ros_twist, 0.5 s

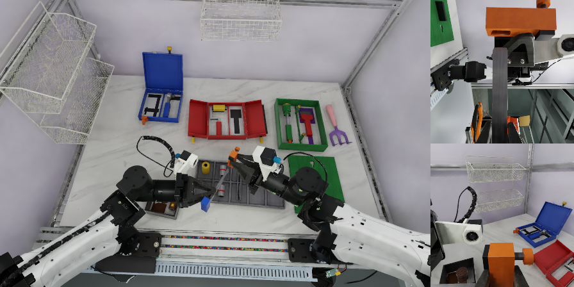R 188 -14 266, 49 87 1, 87 -49 1, 19. L 105 49 242, 2 -100 0, 0 0 100, 14. Camera -110 45 853, 51 0 -86, 3 -100 2

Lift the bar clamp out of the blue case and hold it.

right_twist: {linear: {x: -0.022, y: 0.010, z: 0.001}, angular: {x: 0.01, y: 0.00, z: 0.07}}
right_gripper: {position: 0.000}
left_twist: {linear: {x: 0.000, y: 0.000, z: 0.000}, angular: {x: 0.01, y: 0.00, z: 0.00}}
left_gripper: {position: 0.000}
